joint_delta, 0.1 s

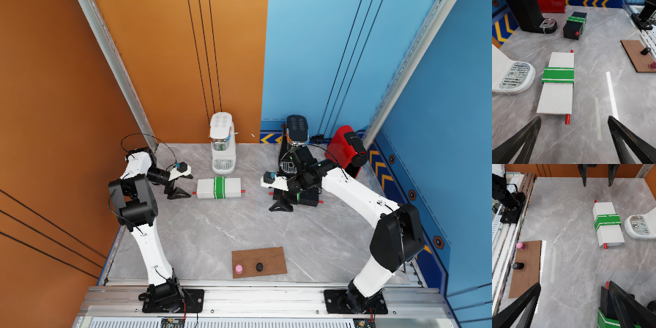R joints 28 99 83 -49 -38 -54, 304 -31 180, 1 69 -72, 100 0 1, 94. L joints 18 127 105 -85 50 112, 397 303 115, 5 -79 -61, -100 -7 1, 94. Camera -123 59 877, 64 1 -76, 1 -100 0

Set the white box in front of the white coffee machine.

R500500500500500500501 L499496500503500498501
